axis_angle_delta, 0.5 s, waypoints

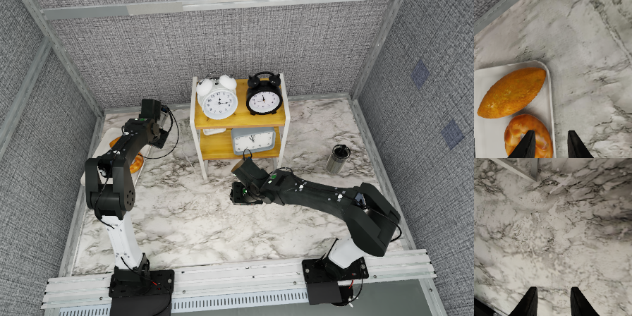R 232 -9 115, 29 45 -85, 10 -89 -44, 29. L 501 289 114, 50 22 -84, -30 -87 -40, 29. Camera -182 -6 997, 54 -2 -84, -6 -100 -2

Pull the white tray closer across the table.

right rotation: -0.14 0.80 -0.59 0.1; gripper: 2.8
left position: 0.2 2.2 -4.9; rotation: 0.41 0.45 0.80 7.2; gripper: 2.8
